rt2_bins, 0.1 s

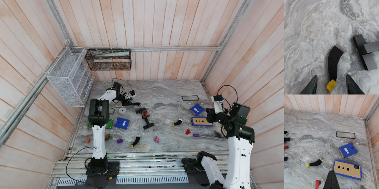R 246 -333 275, 81 13 -57, 16 -99 0, 0. L 479 137 47, 14 -69 -71, -98 -18 -2, 47. Camera -117 59 880, 63 -1 -78, -2 -100 0

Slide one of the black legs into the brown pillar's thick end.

0 128 128 128 128 128 128 255 128 127 127 128 128 128 126
